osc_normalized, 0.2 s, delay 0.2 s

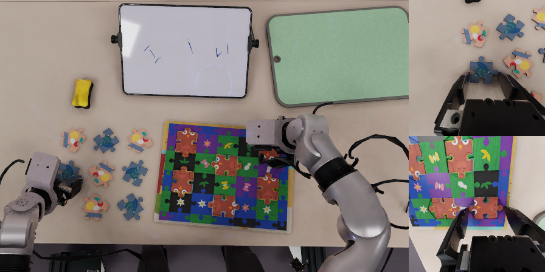R 332 -144 20, 2 29 -96, 100 -8 -1, 67. L 275 307 13, 53 -16 -83, -27 -96 1, 56. Camera 151 -1 859, 24 0 -97, -2 -100 -1

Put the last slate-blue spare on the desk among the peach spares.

[-0.001, -0.001, 0.004, -0.001, 0.001, -0.011, -0.79, 0.002, -0.001, 0.003, 0.000, 0.000, 0.000, -0.65]
